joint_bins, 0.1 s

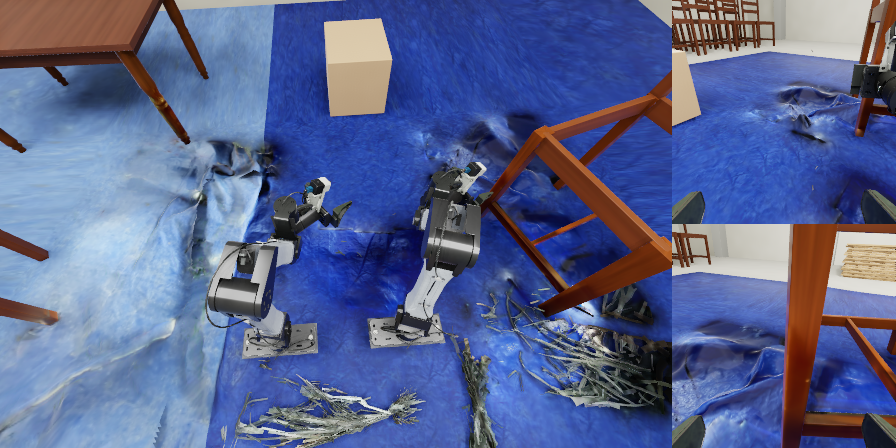R joints -18 107 44 58 50 2, 378 -444 245, 36 -93 -6, -93 -36 4, 92. L joints -12 91 30 58 42 2, 361 -15 267, 58 -81 -4, -81 -59 1, 92. Camera -122 10 957, 49 -2 -87, -7 -100 -2

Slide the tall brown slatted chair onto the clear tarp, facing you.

128 132 129 134 131 127 255 127 132 128 135 129 127 255
